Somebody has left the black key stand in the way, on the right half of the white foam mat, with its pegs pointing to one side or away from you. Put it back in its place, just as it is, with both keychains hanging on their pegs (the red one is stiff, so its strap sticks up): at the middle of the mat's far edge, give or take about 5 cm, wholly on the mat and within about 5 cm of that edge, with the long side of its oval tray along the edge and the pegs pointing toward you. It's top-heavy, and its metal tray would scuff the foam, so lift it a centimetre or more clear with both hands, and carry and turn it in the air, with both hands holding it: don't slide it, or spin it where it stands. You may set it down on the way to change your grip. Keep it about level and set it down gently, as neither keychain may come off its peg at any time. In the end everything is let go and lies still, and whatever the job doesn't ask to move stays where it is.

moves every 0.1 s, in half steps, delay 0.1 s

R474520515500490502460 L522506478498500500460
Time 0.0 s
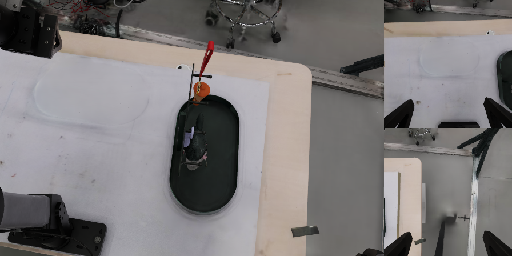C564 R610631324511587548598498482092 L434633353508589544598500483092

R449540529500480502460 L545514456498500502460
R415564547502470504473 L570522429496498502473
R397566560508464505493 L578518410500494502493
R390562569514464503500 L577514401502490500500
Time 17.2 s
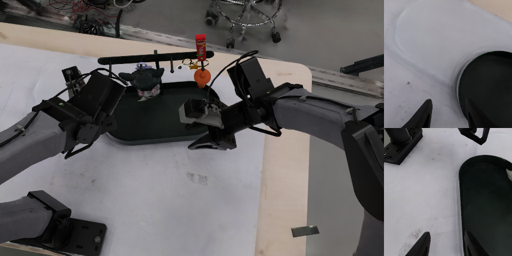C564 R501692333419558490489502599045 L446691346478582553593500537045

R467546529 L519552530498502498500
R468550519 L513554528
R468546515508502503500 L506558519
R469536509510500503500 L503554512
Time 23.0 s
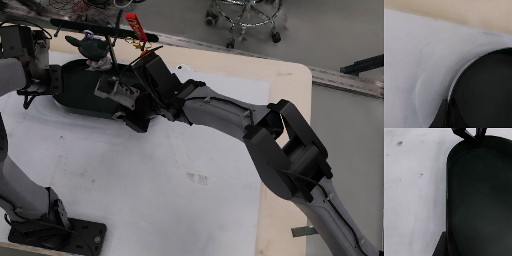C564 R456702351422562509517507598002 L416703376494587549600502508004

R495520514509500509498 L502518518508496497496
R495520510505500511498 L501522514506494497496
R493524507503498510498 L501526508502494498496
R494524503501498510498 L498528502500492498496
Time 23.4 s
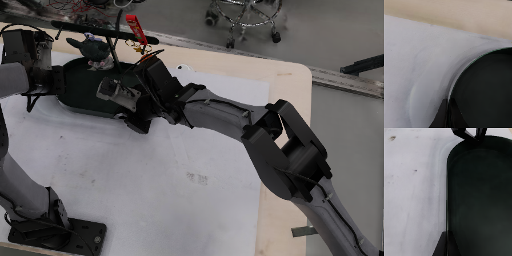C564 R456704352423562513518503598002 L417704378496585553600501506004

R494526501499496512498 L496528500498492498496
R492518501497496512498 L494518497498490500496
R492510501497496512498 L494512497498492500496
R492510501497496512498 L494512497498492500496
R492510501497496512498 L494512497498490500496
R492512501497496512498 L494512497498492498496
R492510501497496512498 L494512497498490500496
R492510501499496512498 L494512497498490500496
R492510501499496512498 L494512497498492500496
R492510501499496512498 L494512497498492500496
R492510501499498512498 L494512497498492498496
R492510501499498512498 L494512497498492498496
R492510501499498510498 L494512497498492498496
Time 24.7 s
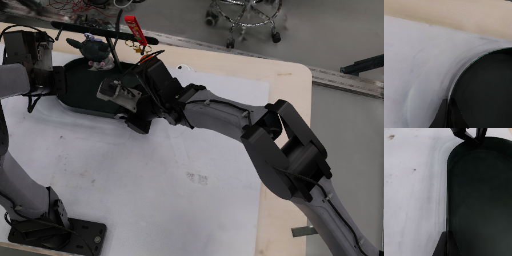C564 R456704353423562513518503598002 L417705378496584553600500506004

R492510501499498510498 L496512498498492498496
R494510501499498510498 L496512498498492498496
R492510501499498510498 L494512497498492500496
R496500500500500502540 L498498500500498500540
R500488500503502494540 L500486500502506500540
R506480499503500490530 L502476502502514504528
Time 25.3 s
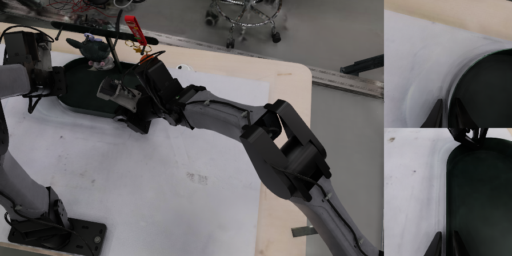C564 R456705353422561513519505598028 L416706377495585552599498512030

R506464499507498491506 L503464506503520508500
R512454501507500493500 L505450507505522509500
R514440499509498493500 L503434508509522509500
R518424498509498493500 L501412512511522509500
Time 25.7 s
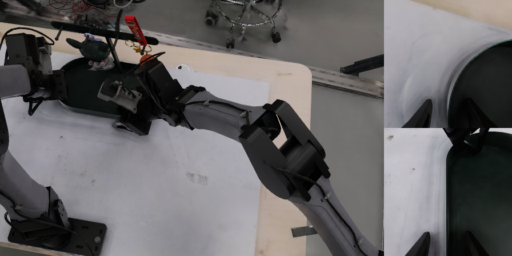C564 R456706352422562512520506598045 L417707375496587548599497514045

R523406494509498493500 L498394516515522510500
R528384487511498495500 L490382515515522512500
R530362483512498497500 L483378510513522511500
R527354469516498500500 L468384503511522509500
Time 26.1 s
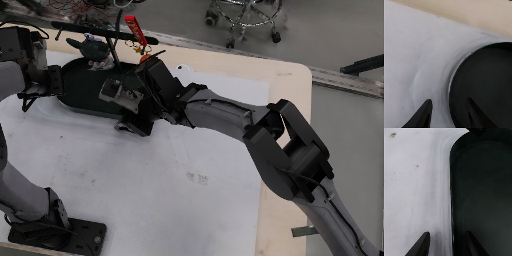C564 R459704350424565510520509598046 L416699374495587549599497515045

R525360454516498502500 L456392495511524509500
R522382444516498500500 L452408493509528509500
R518402440516498498500 L456418493509532509500
R507418456516498500500 L479428504511534509500
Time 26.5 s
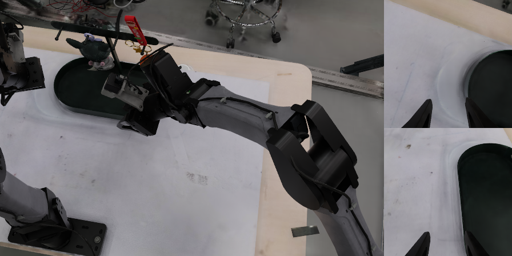C564 R463692344424564510521509597046 L407690371493587548598497520045

R503426476516498500500 L497436512513534509500
R502428496518500502500 L510442517515534512500
R506430505518500502500 L512440521517534512500
R506430503518500502500 L510438523517532512500
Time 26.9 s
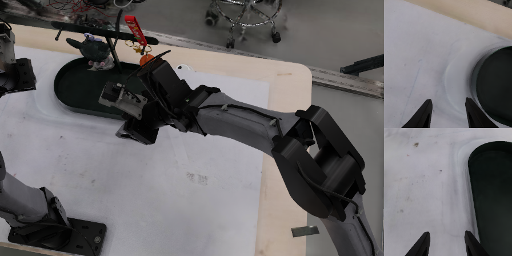C564 R463691340425565509520509597046 L404690369494588546598497518045

R506430503520498502500 L510438523517532512500
R504434500518498502500 L506444521515528512500
R502446498514496501500 L505464515511524511500
R500468496510496501500 L504488504503518508500
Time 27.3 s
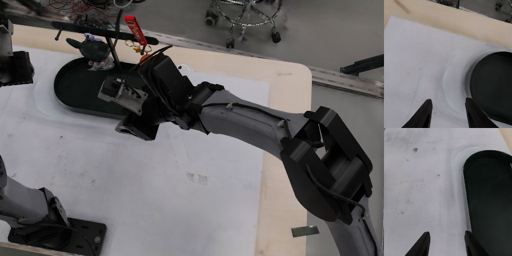C564 R463685341424564514522505598046 L405683372496585553599498511045

R498492496 L502504498499512506500
R498504496 L498504498498508504500
R500506498 L498504498
R500504500 L496504500
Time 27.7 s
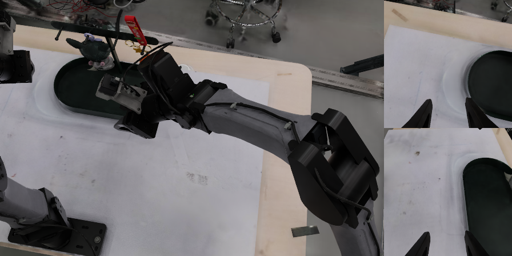C564 R463682340424564515520501598046 L406682372498584554600500505045

L498504500
hold
hold
hold
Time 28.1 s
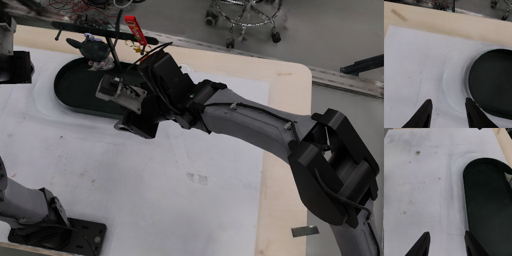C564 R463682340424564515520501598046 L406682372498584554600500504045

hold
hold
hold
hold
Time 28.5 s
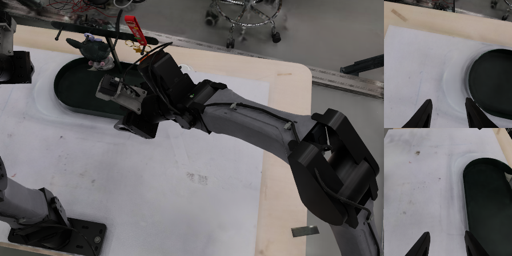C564 R463682340424564514520501598046 L406682372498584554600500504045

hold
hold
hold
hold
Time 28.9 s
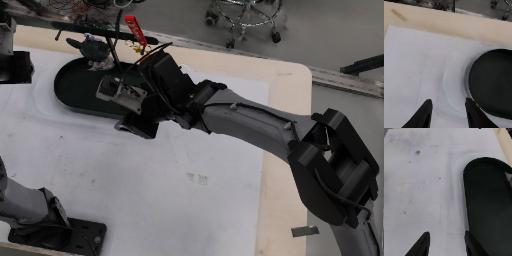C564 R463682340424564514520501598046 L406682372498584554600500504045

hold
hold
hold
hold
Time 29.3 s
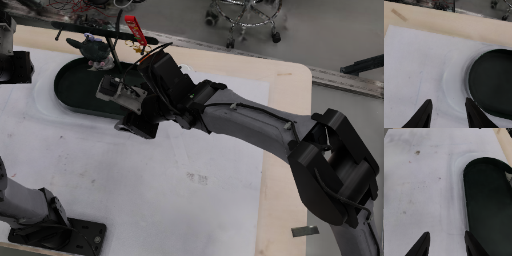C564 R463682340424564514520501598046 L406682372498584554600500504045

done
